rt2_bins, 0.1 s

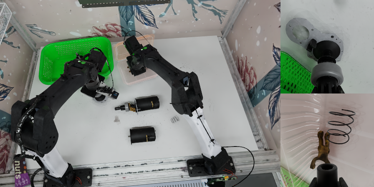R 509 -3 50, 35 21 -91, -85 -33 -41, 27. L 365 181 107, 21 14 -97, -87 48 -12, 25. Camera -43 -7 847, 45 -3 -89, -8 -100 -1

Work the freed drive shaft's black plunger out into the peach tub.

0 128 128 128 128 128 128 255 126 129 127 129 130 128 255
